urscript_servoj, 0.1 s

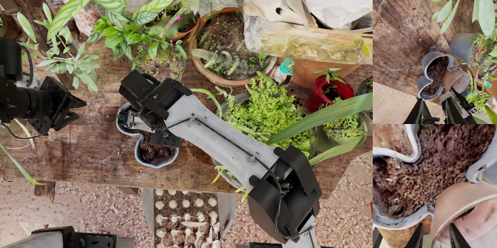R joints 50 121 104 -68 10 -36, 298 42 93, 19 -3 -98, 98 -8 19, 35. L joints 9 81 75 -68 24 -47, 298 247 194, 32 -36 -88, 71 -52 47, 31. Camera 51 -7 797, 35 2 -94, 5 -100 0
servoj([0.8763, 2.1043, 1.8175, -1.1841, 0.1669, -0.6263]) # right
rq_move(162) # right
servoj([0.1609, 1.4095, 1.3112, -1.1918, 0.4203, -0.8261]) # left
rq_move(170) # left

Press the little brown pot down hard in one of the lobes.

servoj([0.8753, 2.1057, 1.8346, -1.1979, 0.1607, -0.6268]) # right
rq_move(158) # right
rq_move(172) # left
